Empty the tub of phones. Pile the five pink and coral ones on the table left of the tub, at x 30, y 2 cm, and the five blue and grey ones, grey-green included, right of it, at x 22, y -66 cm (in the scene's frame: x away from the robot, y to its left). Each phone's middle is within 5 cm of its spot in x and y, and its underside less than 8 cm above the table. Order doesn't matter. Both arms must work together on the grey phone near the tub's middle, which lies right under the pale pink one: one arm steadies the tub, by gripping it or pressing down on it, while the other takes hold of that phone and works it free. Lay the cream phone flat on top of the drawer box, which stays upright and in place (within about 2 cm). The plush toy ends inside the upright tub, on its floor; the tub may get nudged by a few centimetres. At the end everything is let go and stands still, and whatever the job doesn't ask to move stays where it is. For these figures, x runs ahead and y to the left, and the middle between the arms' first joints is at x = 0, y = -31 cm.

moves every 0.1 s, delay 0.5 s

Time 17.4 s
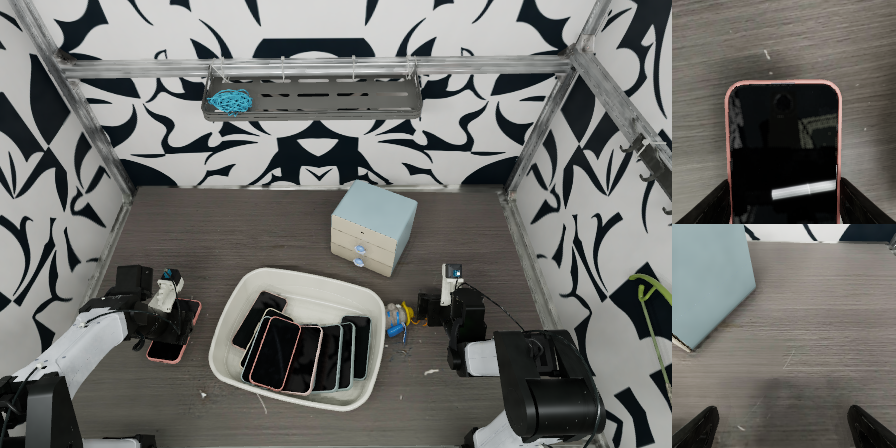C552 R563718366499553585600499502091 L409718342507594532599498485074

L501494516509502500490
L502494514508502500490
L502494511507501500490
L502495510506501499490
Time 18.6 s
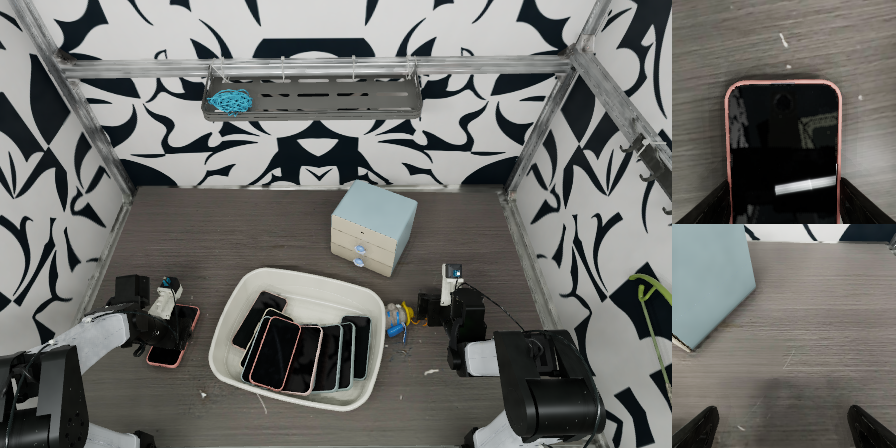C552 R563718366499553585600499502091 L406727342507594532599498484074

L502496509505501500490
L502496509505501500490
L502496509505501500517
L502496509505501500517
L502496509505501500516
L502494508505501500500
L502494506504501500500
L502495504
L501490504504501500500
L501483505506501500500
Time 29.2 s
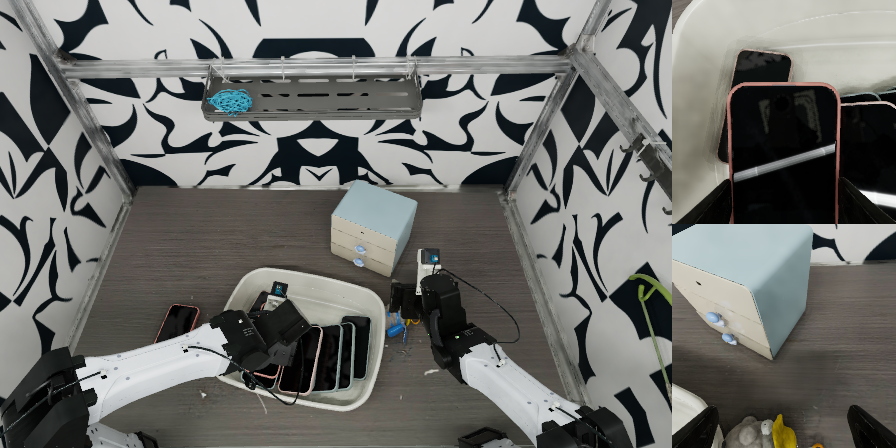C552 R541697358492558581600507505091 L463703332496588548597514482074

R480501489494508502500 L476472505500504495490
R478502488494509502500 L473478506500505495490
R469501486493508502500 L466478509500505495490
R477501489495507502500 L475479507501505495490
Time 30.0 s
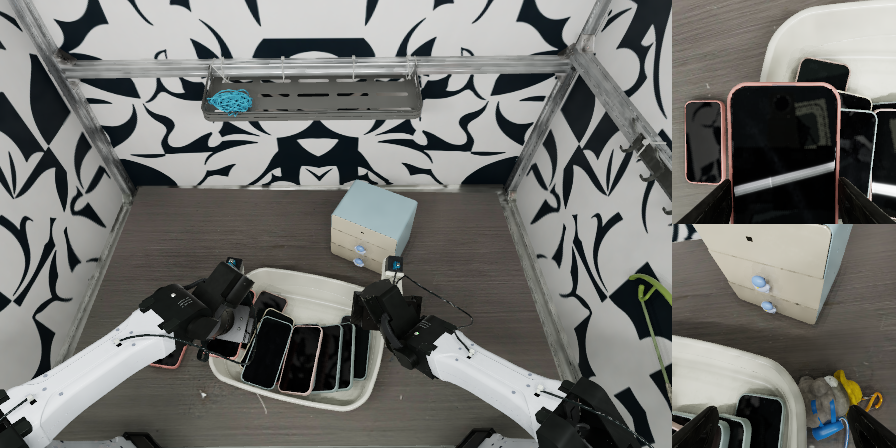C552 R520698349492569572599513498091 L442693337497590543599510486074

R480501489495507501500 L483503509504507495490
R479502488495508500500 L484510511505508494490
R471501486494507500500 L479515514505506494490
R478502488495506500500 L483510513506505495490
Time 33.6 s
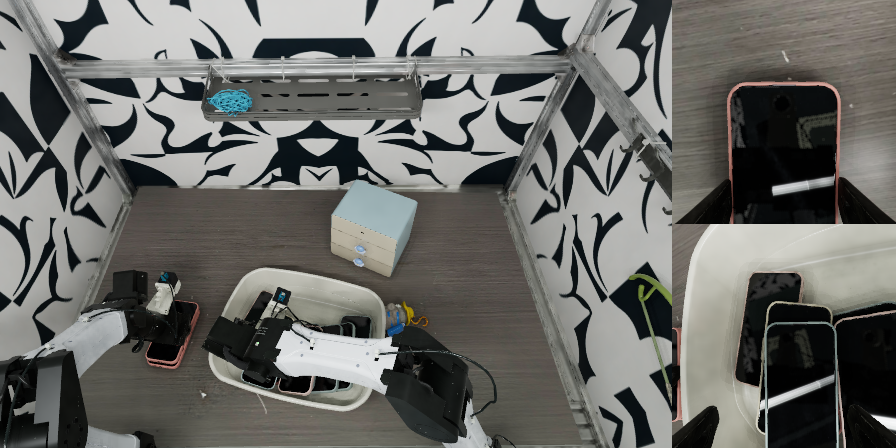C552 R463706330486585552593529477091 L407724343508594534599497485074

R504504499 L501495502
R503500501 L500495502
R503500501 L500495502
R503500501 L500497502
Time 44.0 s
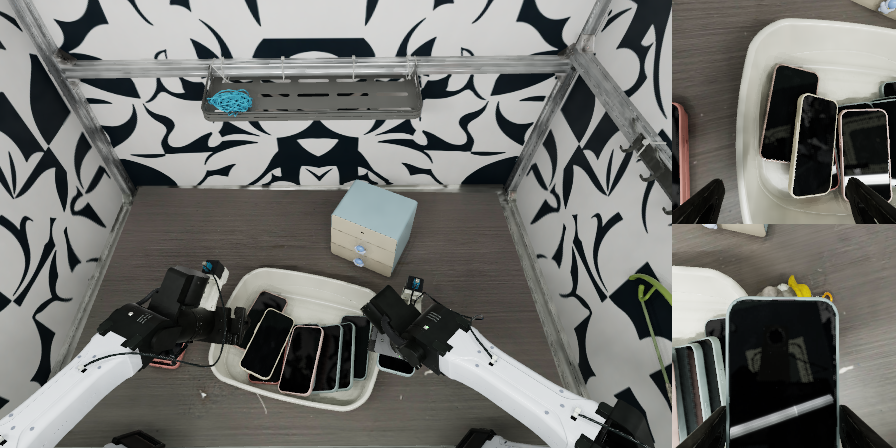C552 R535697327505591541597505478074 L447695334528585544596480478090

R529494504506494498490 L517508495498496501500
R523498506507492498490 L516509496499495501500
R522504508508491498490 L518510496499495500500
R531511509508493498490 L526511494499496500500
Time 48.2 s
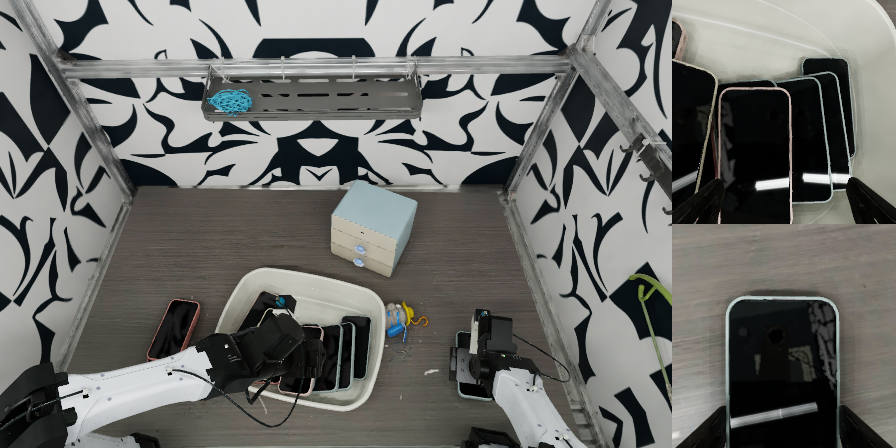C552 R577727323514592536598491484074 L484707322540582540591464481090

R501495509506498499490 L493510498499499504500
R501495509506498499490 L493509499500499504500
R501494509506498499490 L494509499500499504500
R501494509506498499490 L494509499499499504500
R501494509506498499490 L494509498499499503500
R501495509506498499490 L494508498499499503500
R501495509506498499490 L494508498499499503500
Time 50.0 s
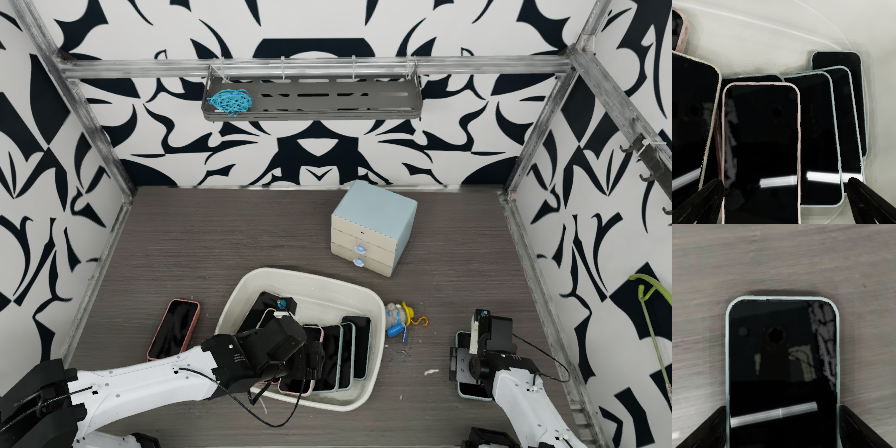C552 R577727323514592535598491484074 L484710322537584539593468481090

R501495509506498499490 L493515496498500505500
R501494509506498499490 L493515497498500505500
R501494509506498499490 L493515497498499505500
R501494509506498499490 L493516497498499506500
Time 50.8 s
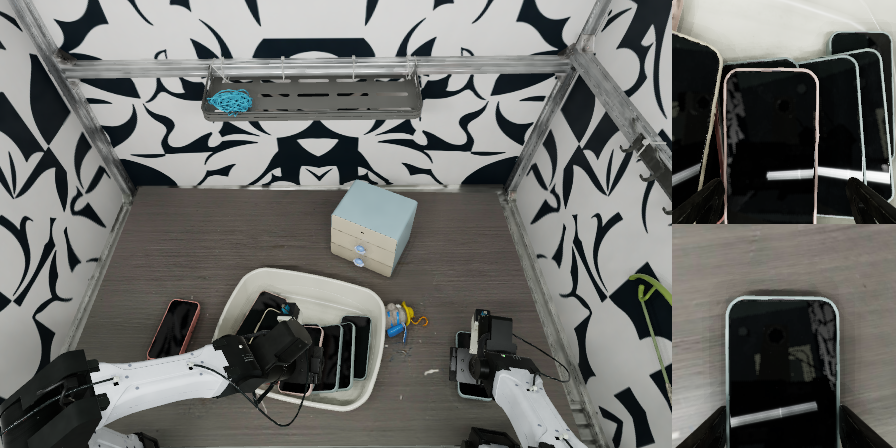C552 R577727323514592535598491484074 L483717321532588536595473482090

R501494509506498499490 L494507498499499503500
R501494509506498499490 L494506498499499503500
R501495509506498499490 L494506498499500503500
R501495509506498499490 L494506498499499503500
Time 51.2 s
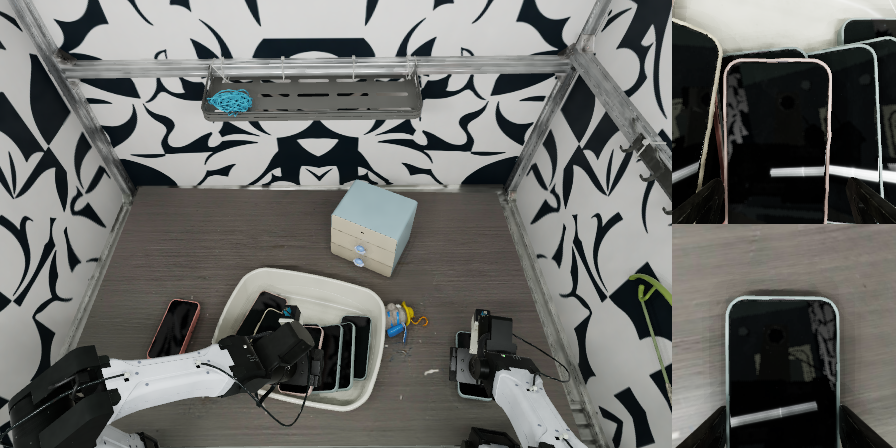C552 R577727323514592535598491484074 L482719321530589534595475483090

R501495509506498499490 L494506498499499503500
R501495509506498499490 L494506498499499503500
R501495509506498499490 L494506498499500503500
R501494509506498499490 L494506498499499503500
R501494509506498499490 L494506498499499503500
R501494509506498499490 L494506498499499503500
R501495509506498499490 L494506498499500503500
R501495509506498499490 L494506498499500503500
R501495509506498499490 L494506498499500503500
R501494509506498499490 L494506498499499503500
R501494509506498499490 L494506498499499503500
R501494509506498499490 L495505499
R501495509506498499490 L495504499
R501495509506498499490 L496503499
R501495509506498499490 L496503499
R501494509506498499490 L496503498
R501494509506498499490 L496503499
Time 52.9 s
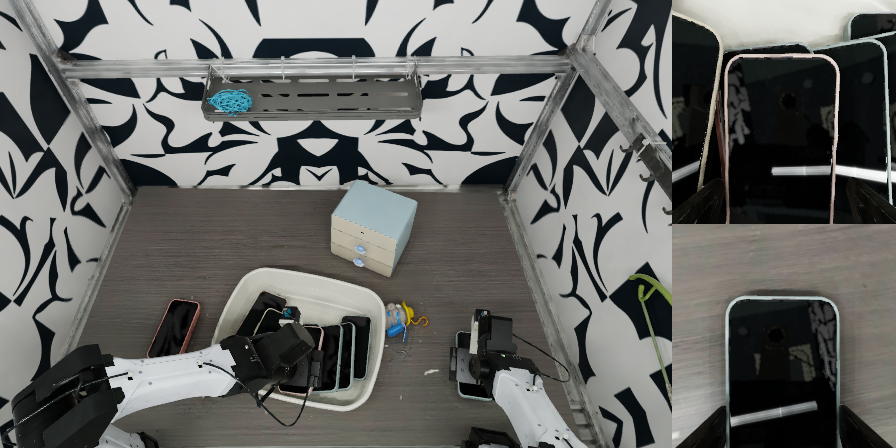C552 R577727323514592535598491484074 L482720321529590534596476483090

R501494509506498499490 L496503499
R501495509506498499490 L496503498
R501495509506498499517 L496503498500500502460
R501495509506498499517 L496503499500500502460
R501494509506498499516 L497503499500500501460
R501494507506499499500 L497503498499500501460
R501494505505499499500 L497503498499500501460
R500495504504499499500 L497503498
R501491505506499499500 L498496500501500499490
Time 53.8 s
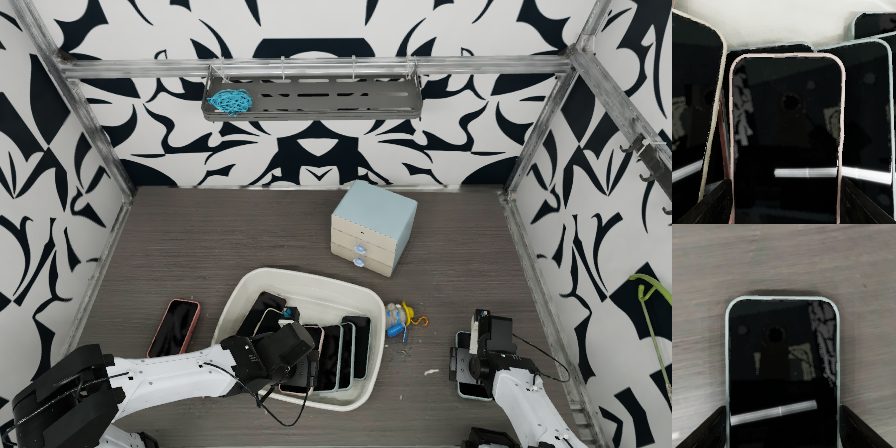C552 R577727324514592536598491484089 L481720321528590534596476483075

R501487507508499499500 L499489501502500497490
R497475511513499499500 L495474505504500495490
R494465513516500498500 L492459509506500493490
R478456511514501501500 L479445514506500495490
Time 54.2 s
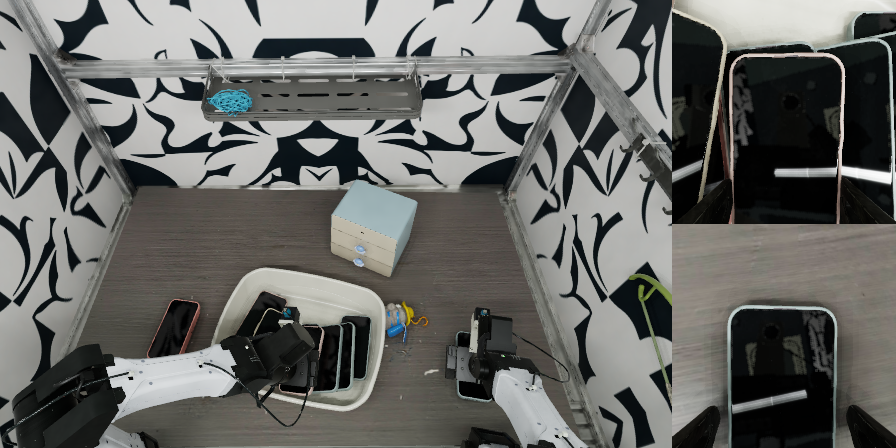C552 R577727325514592538598491485089 L481720321528590534596476483075

R463451507510502504500 L466440517505500499490
R453449505506505506500 L454440517503501503490
R451451500504509507500 L450442515501502506490
R458464496501512506500 L451453510500504507490
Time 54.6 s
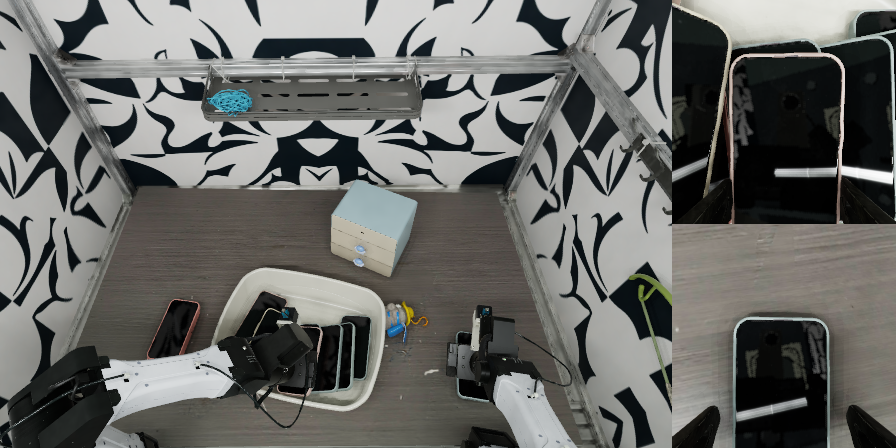C552 R577721327515587547598491485089 L480717320529589535595475483075

R466474494500514506500 L455464506499505507490
R472482495500515505500 L459472503499506506490
R484485496501513503500 L472478501500506504490
R479485499503511504500 L473477505502506502490
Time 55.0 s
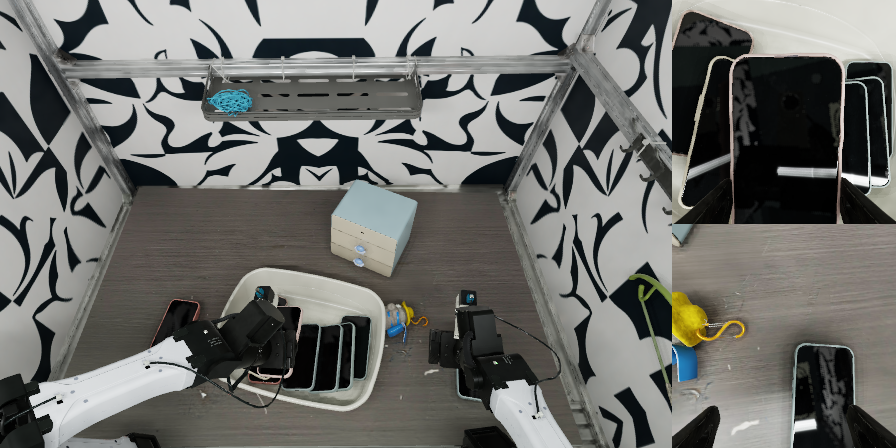C552 R560706331507582557600498491089 L467701327527588540596476487075

R474485501505511504500 L471478508503506502490
R465487502505509505500 L463476513504504502490
R474487503505508504500 L473477512505504501490
R476487504505509505500 L474482511506506501490
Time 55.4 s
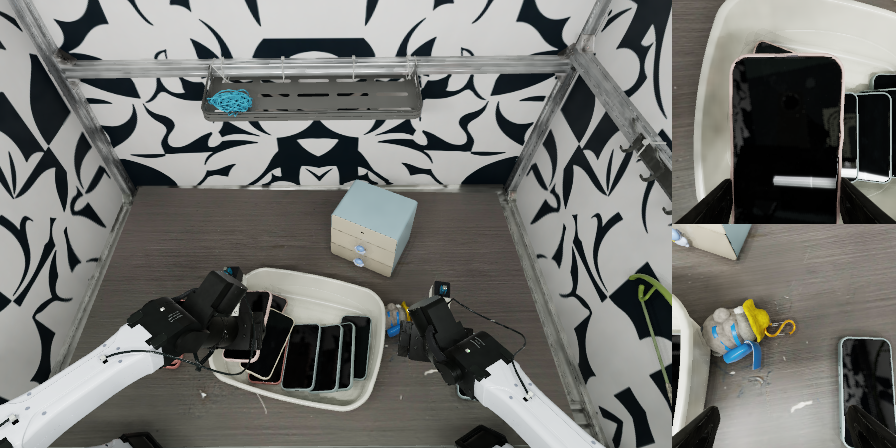C552 R546702330506585553599501487089 L452694330519591537598483489075

R472487505505509505500 L472487512506506501490
R463488504505507505500 L465490515506505502490
R472489504505507504500 L473492512506505502490
R473488504506507505500 L476500511505506502490
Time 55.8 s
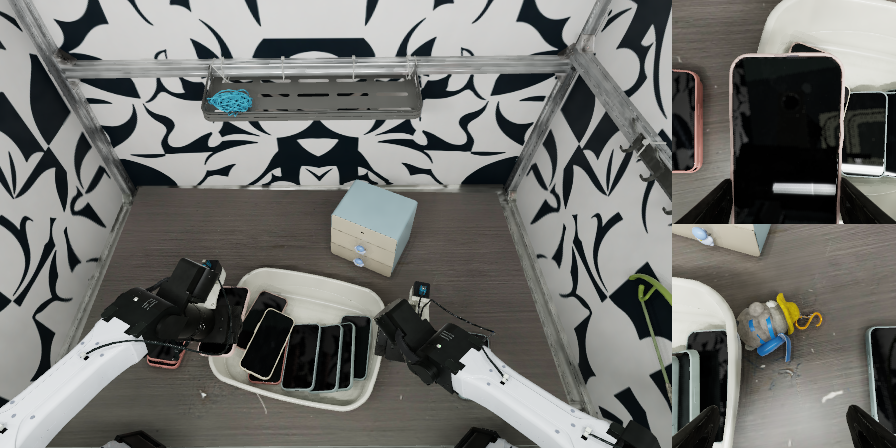C552 R535701329506585553598504483089 L440692332515592535599488490075

R470487505506508505500 L476508511505506502490
R461487505506507506500 L471513515506505503490
R470488505505506505500 L478508516507505503490
R472488505505506505500 L481510519508506503490
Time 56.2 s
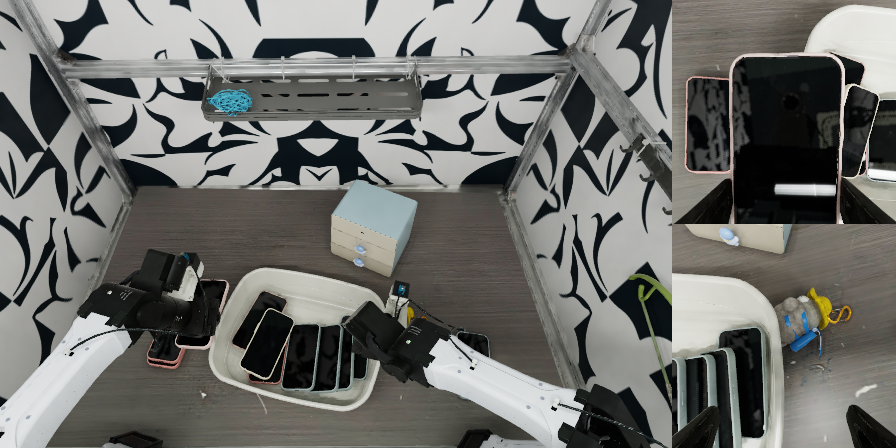C552 R524701330505585553598507480089 L429692336511592536599492491075

R469488505505506505500 L481515520508506503490
R460488505505506505500 L475522521508504504490
R470489504505505504500 L481515519507504503490
R472489503505505504500 L485511520508504502490
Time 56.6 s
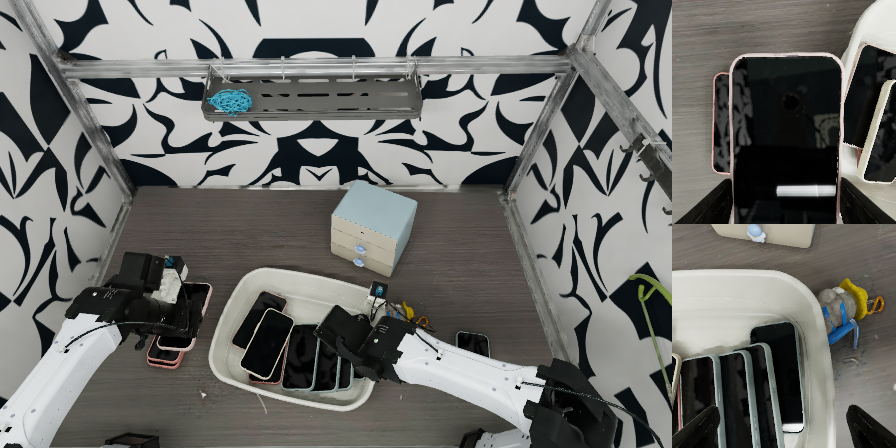C552 R512701330503584554597511477089 L419698336507594534599496491075

R471488504505506504500 L486509521509504502490
R461488504505505505500 L484514519509503503490
R471490503504504503500 L488510516507503502490
R474491502504505503500 L493506516508503501490
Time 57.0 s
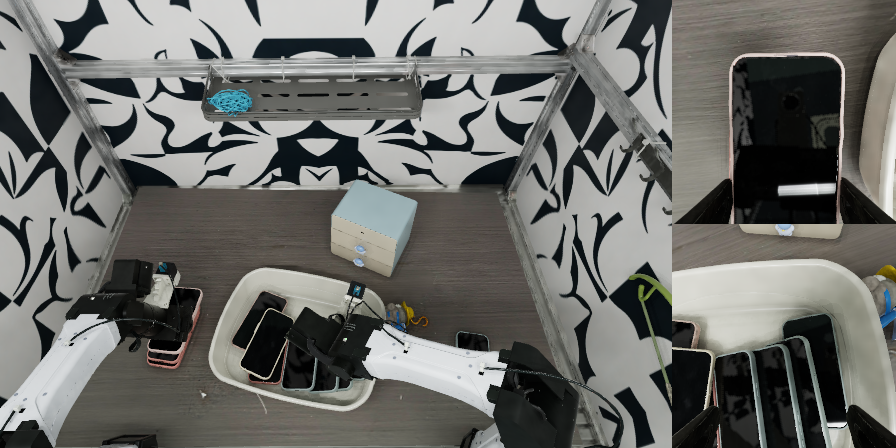C552 R500701331501583555595516475089 L412707337504594533599499489075

R472491503504505503500 L495502517508503501490
R463492504504505503500 L495504515508503501490
R473493502504504502500 L496502513507502500490
R475497502504504502500 L498503508505502500490
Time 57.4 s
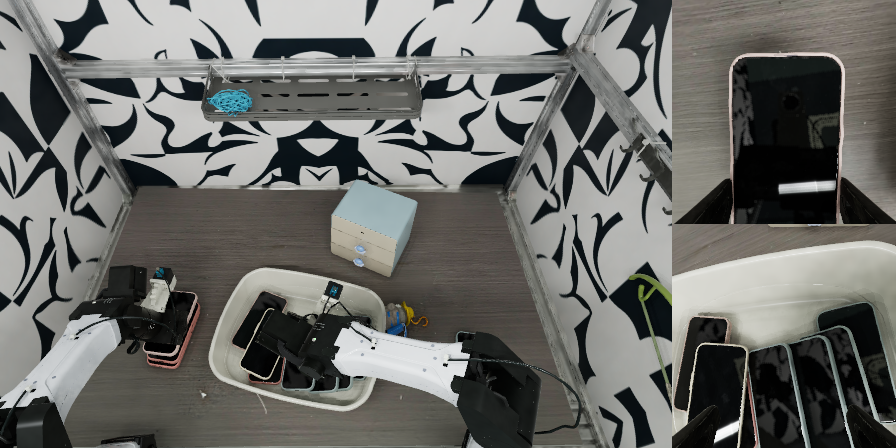C552 R489701331498583556594521473089 L408713339502594534599502489075

R475499502504505502500 L500504505503502499490
R469501503504505503500 L501506502501502499490
R475500502504504502500 L501505502
R484502501504503501500 L500500505503502499490
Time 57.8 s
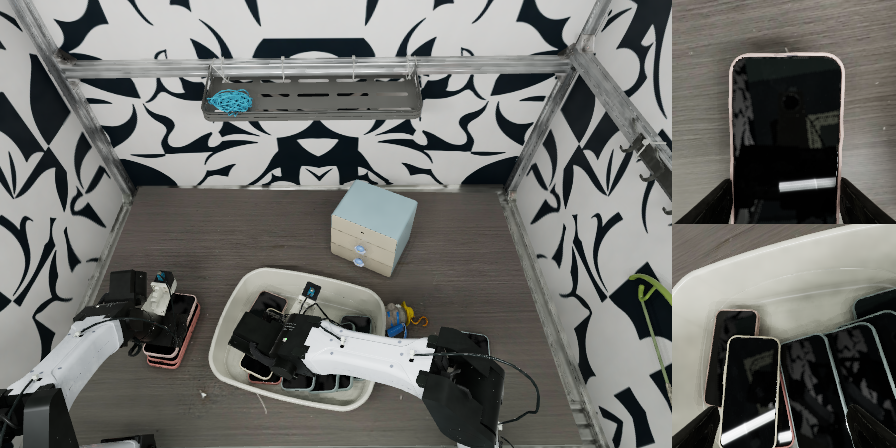C552 R475702332496582557592525471089 L406718340501594535599504488075

R490502502504503501500 L500498506503501499490
R490502503504503501500 L500498506503501499490
R489502503504503502500 L500498506503501499490
R489499503505502502500 L500497506503501499490
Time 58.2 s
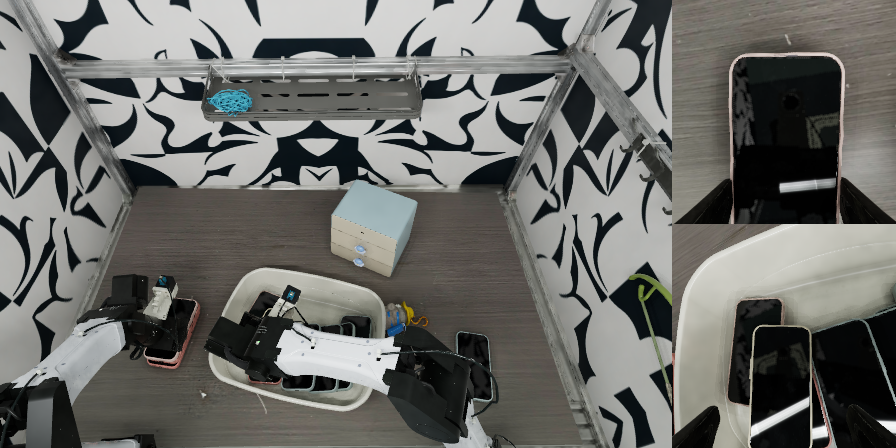C552 R465705332495581558591528469089 L406720338501594533599503487075

R492494503505502502500 L500497505503501499490
R495493503505502502500 L500497505503501499490
R496494504504502502500 L500498505503501499490
R497497504504502502500 L500497506503501499490
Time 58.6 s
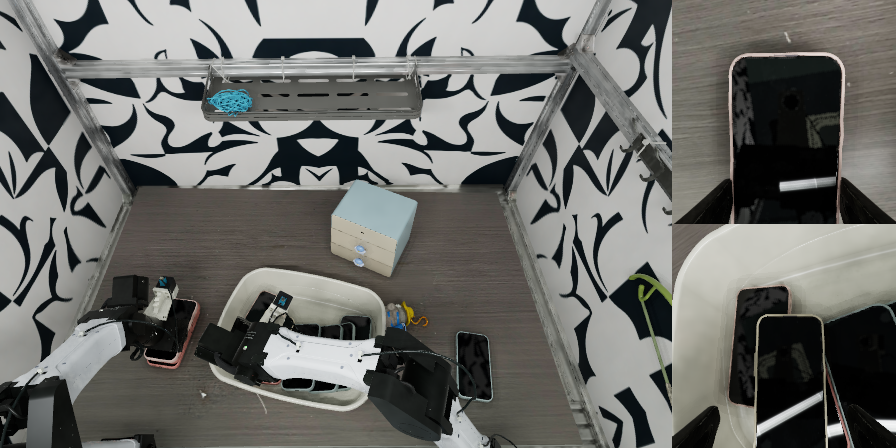C552 R462710332496582558590528467089 L406720339501594534599503487075

R498500503504501501500 L500497506503501499490
R499501503504501500500 L500497505503501499490
R501500502503501499500 L500497505503501499490
R503500502503501499500 L500497506503501499490
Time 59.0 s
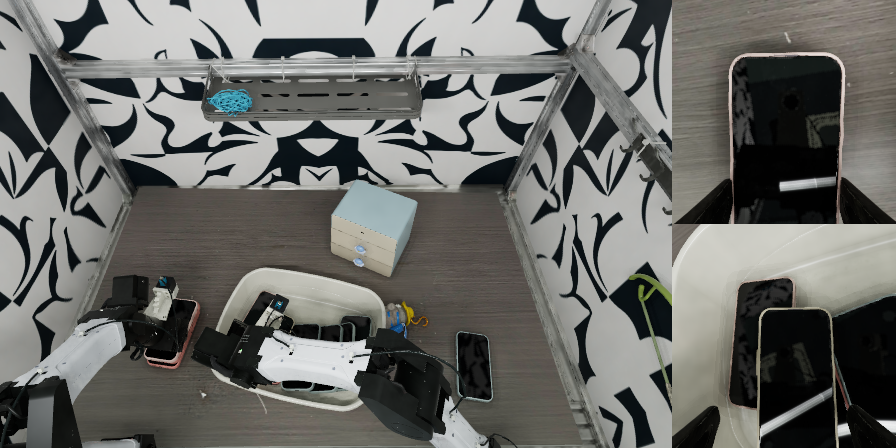C552 R461711332495581558590529467089 L406720339501594534599503487075

R504498501503501499500 L500497505503501499490
R504497501503501499500 L500497505503501499490
R504496501503501499500 L500497505503501499490
R503495501503501499500 L500497505503501499490
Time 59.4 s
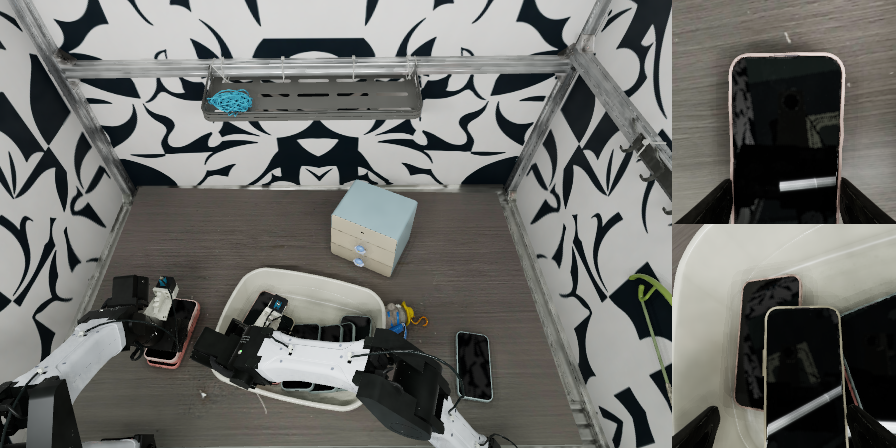C552 R459712333494581559589531467089 L406721339501594534599503487075

R503495501503501499500 L500497505503501499490
R504495501503501499500 L500497505503501499490
R504495501503501499500 L501497505503501499490
R504495501503501499500 L501497504
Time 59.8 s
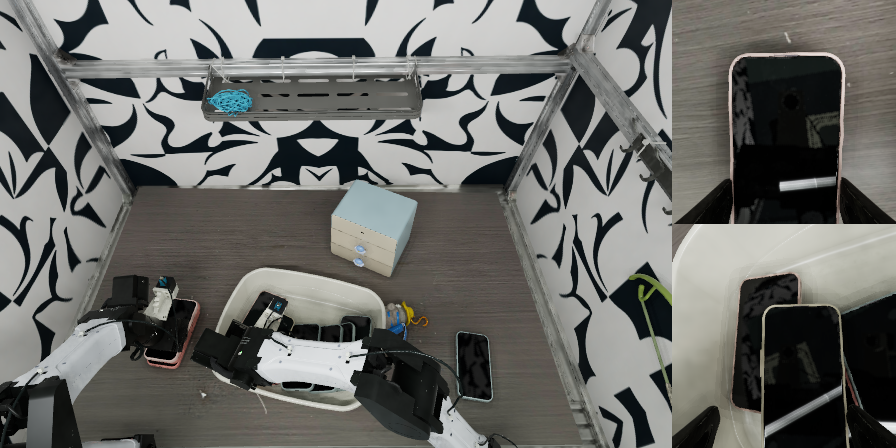C552 R459713333494581559589531467089 L406721339501594534599503487075

R504495501503501498500 L501497504
R503495501503501498500 L501497504
R503495501503501499500 L501497504
R503495501 L501497503
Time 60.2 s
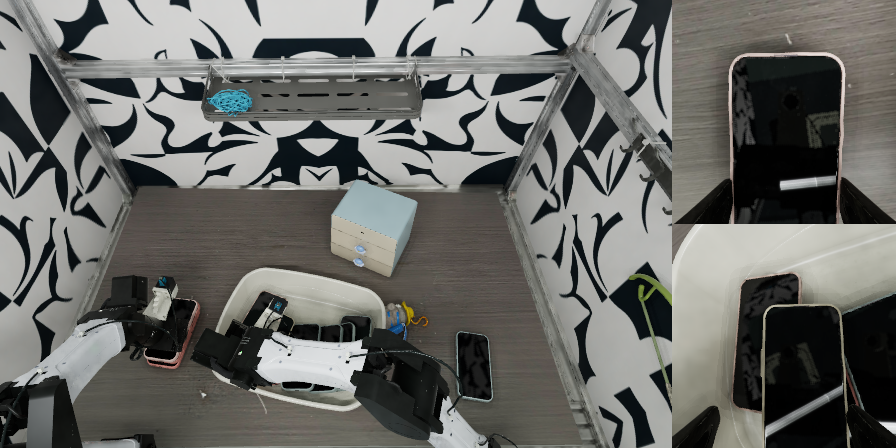C552 R459713333493580559589531467089 L406721339501594535599503487075

R503495500 L501497503
R503495500 L501497503
R503495500 L501497503
R503495500 L501497503
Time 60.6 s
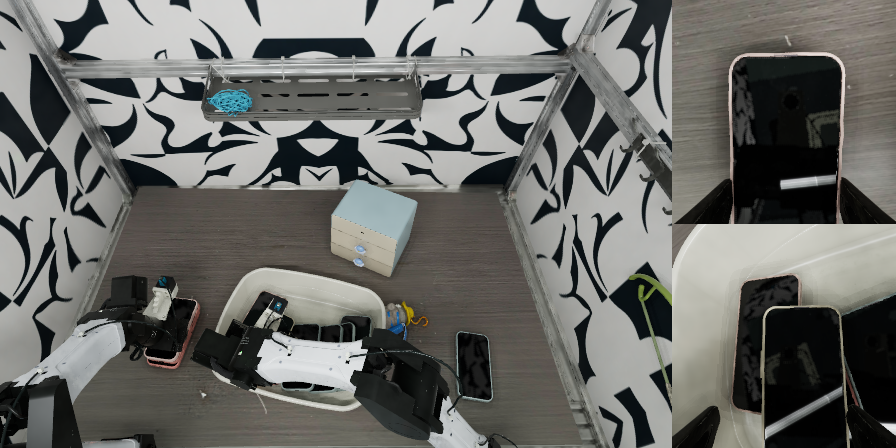C552 R460713333494580560589531467089 L406721339502594535599503487075

R503495500 L501497503
R502495500 L500497503
R502495500 L500498502
R501496500 L500498502
R501496500 L500498502
R501496500 L500498501
R501496500 L500498501
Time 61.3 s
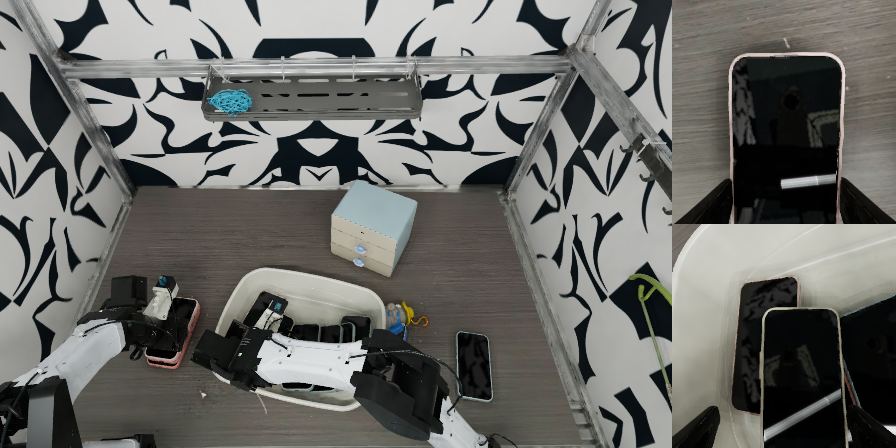C552 R460713333494579561589531467089 L406720339502594535599503486075

R502501500500500499500 L500498501
R502505500499500498500 L500498501
R503509499499500497500 L500498501
R503513499499500496500 L500498501
R504517498498500495500 L500498501
R504521498498500494500 L500498501
R504519498498500495500 L500498501
R504517498498500495500 L500498501
R503515498498500495500
R503516498498500495500
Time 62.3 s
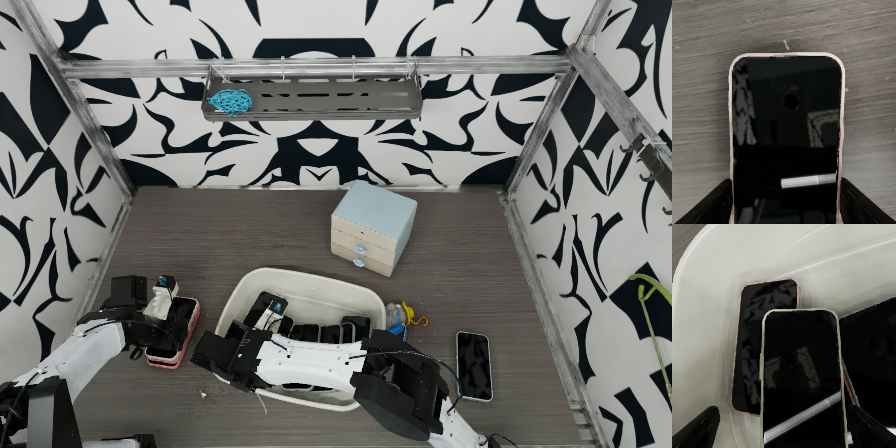C552 R460713333495579561589531467089 L406720340503593536599503486075

R503517498498500495500
R503515499498500496500
R502513499499500496500
R502511499499500497500
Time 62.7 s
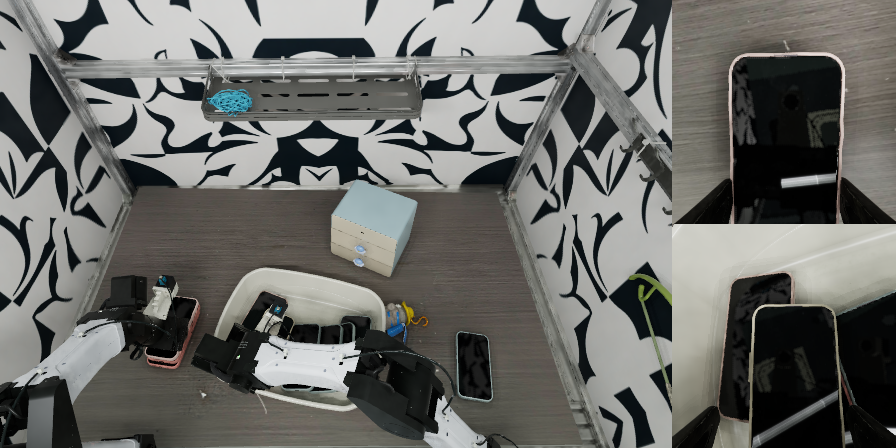C552 R461716333498580560590528467089 L406720340502593536599503486075

R502510499499500497500
R501508499
R501507499
R501507500
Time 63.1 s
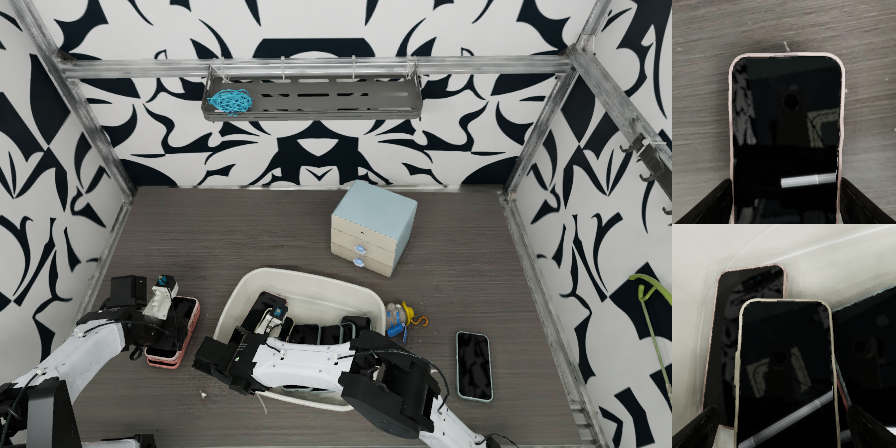C552 R461719332500580560591525467089 L406720340502593536599503486075

R501507500
R501507500
R501507500
R501507500
R501506500
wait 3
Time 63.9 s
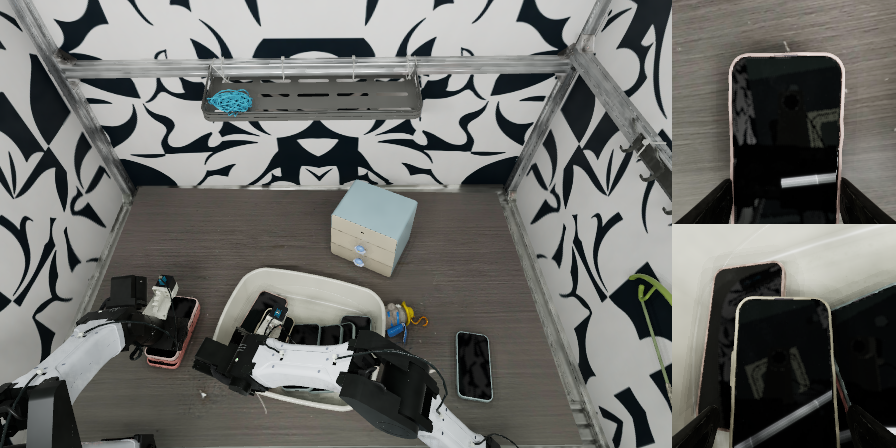C552 R462720332501580559591524467089 L406720340502593536599503486075

R499500500500500500460 L500500500500500500517
R499500500500500500460 L500500500499500500517
R499500500500500500460 L500500500499500500516
R500500500500500500460 L500503498
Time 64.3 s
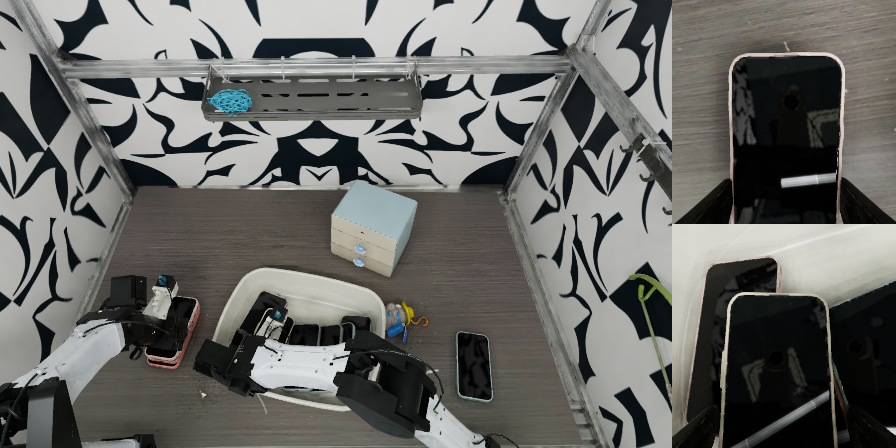C552 R462722332502581559592522466089 L406720340502593536599503486075

R500500500500500500460 L501507494
L501508493497500500500
R500494501500500502490 L501508493497500500500
R501488501501500503490 L501508493497500500500
